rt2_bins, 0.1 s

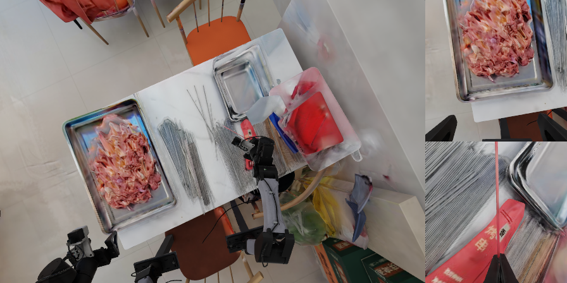R 458 -363 77, 55 -3 -83, 62 -65 44, 2. L 275 271 314, 44 -1 -90, -1 -100 1, 92. Camera 454 -176 1031, 5 -2 -100, -27 -96 0

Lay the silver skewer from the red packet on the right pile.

0 121 136 128 135 133 116 255 128 128 128 128 128 128 0
